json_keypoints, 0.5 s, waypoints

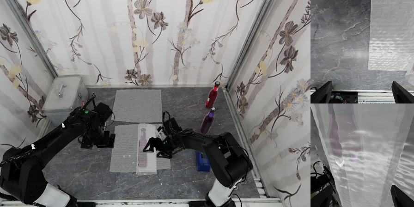R 246 -44 47, -5 70 -71, -1 -71 -70, 90. L 242 189 129, 0 0 -100, 2 -100 0, 93. Camera -120 -48 891, 63 -1 -78, -1 -100 1
{"right": {"points": [252.3, -127.6, 132.1, 246.7, -4.3, 85.1, 245.9, -82.9, 8.0]}, "left": {"points": [242.9, 189.5, 249.0, 243.5, 132.3, 129.3, 241.3, 245.6, 128.7]}}

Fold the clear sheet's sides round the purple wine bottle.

{"right": {"points": [254.6, -117.1, 143.1, 252.6, 5.7, 94.6, 252.7, -73.8, 18.4]}, "left": {"points": [242.9, 188.5, 249.0, 243.7, 131.8, 128.8, 241.1, 246.1, 129.2]}}
